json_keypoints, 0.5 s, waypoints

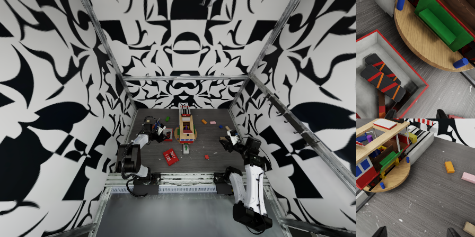R 214 -260 241, 75 47 -46, 53 -85 0, 54. L 318 185 97, 33 -70 -63, -71 -63 32, 37. Camera -116 79 904, 62 -1 -78, -1 -100 1
{"right": {"points": [124.0, -316.6, 296.7, 194.2, -228.3, 241.3, 233.9, -291.3, 241.2]}, "left": {"points": [278.2, 269.1, 172.8, 298.0, 167.4, 106.0, 338.0, 203.0, 87.6]}}

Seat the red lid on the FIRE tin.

{"right": {"points": [124.2, -317.0, 295.8, 194.4, -228.6, 240.7, 234.2, -291.8, 240.5]}, "left": {"points": [195.1, 227.4, 195.5, 234.6, 171.3, 93.1, 233.7, 225.8, 78.4]}}
